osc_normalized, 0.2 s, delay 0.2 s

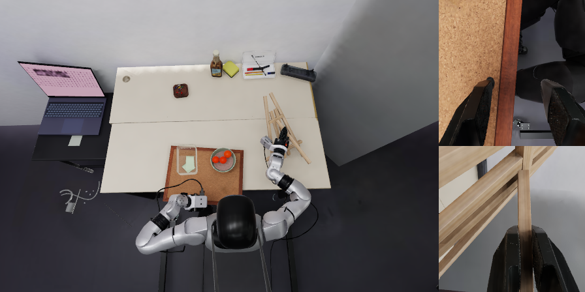R 417 -252 203, 94 -33 -6, 8 4 100, 10. L 104 138 48, -2 -56 -83, -100 2 1, 42. Camera 30 41 1096, 33 1 -94, -2 -100 -2

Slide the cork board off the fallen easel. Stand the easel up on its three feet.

[-0.067, -0.028, 0.069, 0.127, -0.222, 0.007, 1.00, -0.001, 0.000, -0.002, 0.000, 0.000, 0.000, -0.02]
